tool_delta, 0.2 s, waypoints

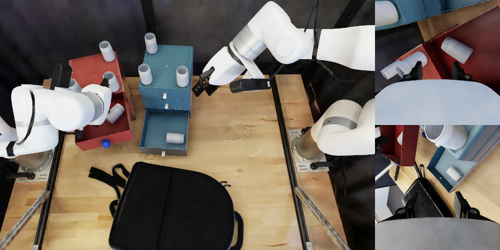R 43 649 428, -58 78 -22, 66 61 44, 54. L -265 688 415, -3 81 59, -28 56 -78, 56. Camera 946, -1 90 43, 100 1 0

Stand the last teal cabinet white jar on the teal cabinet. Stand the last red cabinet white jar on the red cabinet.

R488492540485499459501 L499503502485502470501
